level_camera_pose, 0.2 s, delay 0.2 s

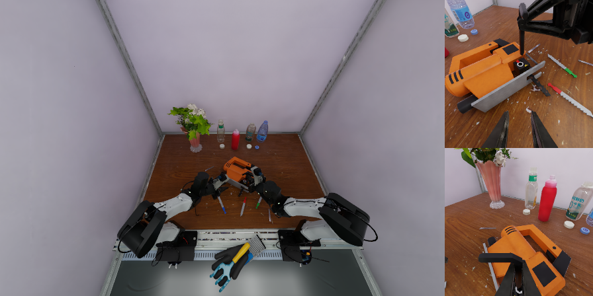R 149 746 409, -50 22 84, 86 1 51, 8. L 22 784 360, 79 47 39, 44 1 -90, 26. Camera 895, 1 78 63, 100 -1 0
R537686352450522584586501551008 L505696340579547539544501410026

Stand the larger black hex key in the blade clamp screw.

R537688353449521584586501552001 L505696340579547539544501410027
